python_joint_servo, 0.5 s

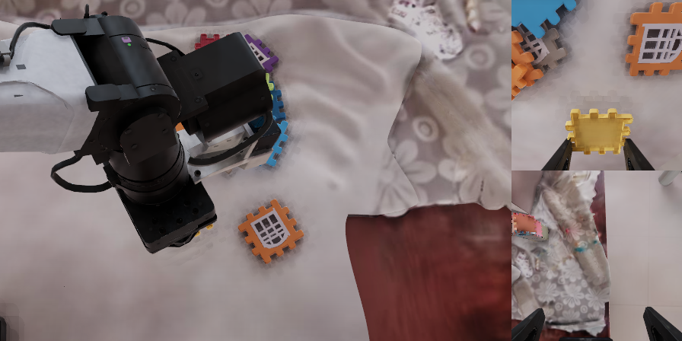R joints -12 76 98 -85 -7 -11, 270 -438 310, 45 2 -89, 1 -100 -2, 95. L joints -68 102 66 -58 2 -1, 103 129 48, -6 6 -100, -92 -39 3, 50. Camera -118 13 711, 36 4 -93, -11 -99 -9
right.servo_j([-0.213, 1.333, 1.705, -1.485, -0.121, -0.200])
right.gripper.move(0.095)
left.servo_j([-1.184, 1.782, 1.151, -1.021, 0.037, -0.016])
left.gripper.move(0.050)

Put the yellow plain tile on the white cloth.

left.servo_j([-1.201, 1.751, 1.135, -1.010, 0.020, -0.036])
left.gripper.move(0.040)
